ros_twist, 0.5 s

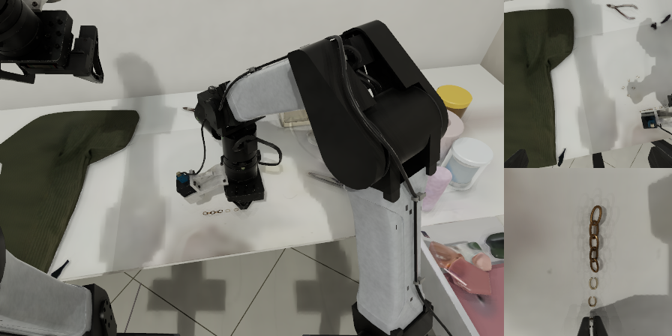R 278 4 19, -1 -1 -100, 98 18 -1, 5. L 279 243 305, 48 -1 -88, -1 -100 0, 94. Camera -130 -22 560, 68 1 -73, 1 -100 -1

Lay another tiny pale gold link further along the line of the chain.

right_twist: {linear: {x: 0.000, y: 0.000, z: 0.000}, angular: {x: -0.01, y: 0.00, z: 0.00}}
right_gripper: {position: 0.024}
left_twist: {linear: {x: 0.000, y: 0.000, z: 0.000}, angular: {x: 0.00, y: 0.00, z: 0.00}}
left_gripper: {position: 0.095}
